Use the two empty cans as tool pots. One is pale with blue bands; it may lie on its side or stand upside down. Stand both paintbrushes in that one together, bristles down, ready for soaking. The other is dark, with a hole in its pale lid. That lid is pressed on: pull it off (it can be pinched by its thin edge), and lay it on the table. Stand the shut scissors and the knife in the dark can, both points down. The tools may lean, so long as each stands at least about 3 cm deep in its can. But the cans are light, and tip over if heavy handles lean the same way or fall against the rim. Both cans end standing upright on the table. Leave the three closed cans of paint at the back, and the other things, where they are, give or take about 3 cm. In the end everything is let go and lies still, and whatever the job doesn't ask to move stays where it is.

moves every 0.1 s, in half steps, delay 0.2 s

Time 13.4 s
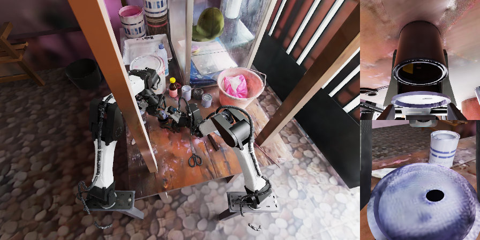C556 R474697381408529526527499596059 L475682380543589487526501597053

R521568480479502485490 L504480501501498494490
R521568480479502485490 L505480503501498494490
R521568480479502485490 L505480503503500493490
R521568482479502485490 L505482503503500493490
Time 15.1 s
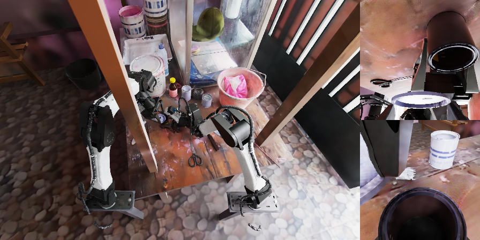C556 R474697381408529526527499596059 L470676366544588486525503597053

R504502497 L476550476510502509490
R504504497 L481566473510502510490
R504502497 L480568467508502511490
R504502497 L487568470510502510490
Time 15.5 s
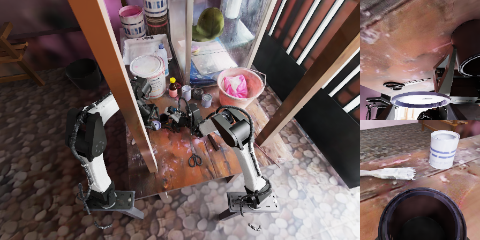C556 R474697381408529526527499596059 L466680359543589486525503597053

R504502497 L496570474512502508490
R504502497 L499574470510500509490
R504502497 L502572475510500509490
R504502497 L502562486510498509490
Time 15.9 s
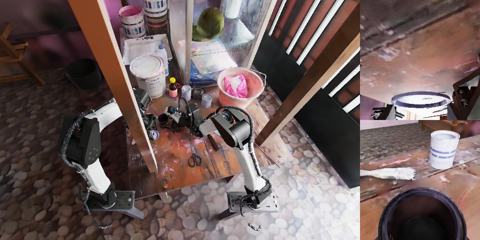C556 R474697381408529526527499596059 L465688351540590486526503596053

R504502497 L501554492511498506490
R504502497 L499548496509498507490
R504502497 L498538500507498507490
R504502497 L498536502507498505490
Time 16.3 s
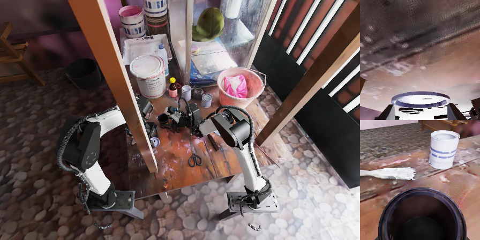C556 R474697381408529526527499596059 L465695347539591487526502596053

R504502499 L498536500505498505490
R504504499 L497540494503498506490
R504502497 L497538494503498506490
R504502497 L497536496503498506490
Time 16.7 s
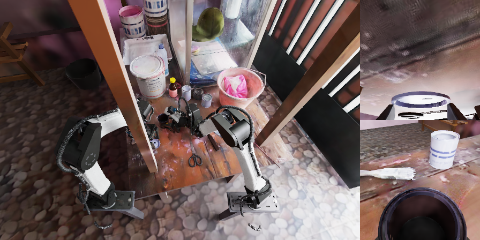C556 R474697381408529526527499596059 L466697346540591489526501597053

R504502497 L495536497503500508490
R504504497 L496534499503500508490
R504502497 L496534499503500508490
R504504497 L493532497501498506490
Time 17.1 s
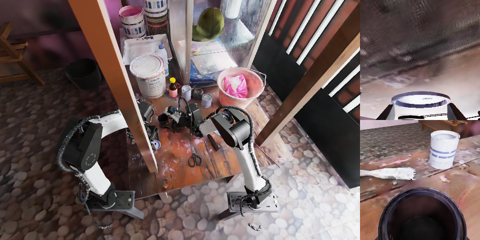C556 R474697381408529526527499596059 L466699346540591490526500597053

R504502497 L493530497501498506490
R504502497 L493528497501500508490
R504502497 L493528497501500508490
R504502497 L493526497501500508490
